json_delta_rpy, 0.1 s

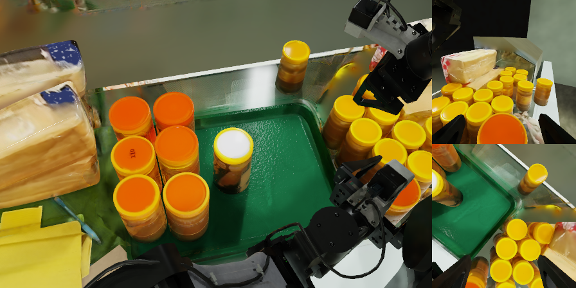R 368 -343 249, 42 24 -87, 65 -76 10, 81. L 218 -345 186, 46 -89 5, -89 -46 2, 88. Camera 1 -24 728, 52 -10 -85, -18 -98 0

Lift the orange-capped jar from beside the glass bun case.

{"right": {"grip": 0.89}, "left": {"position": {"x": -4.4, "y": 7.9, "z": -9.9}, "rotation": {"roll": 1.2, "pitch": 0.3, "yaw": 0.2}, "grip": 1.00}}
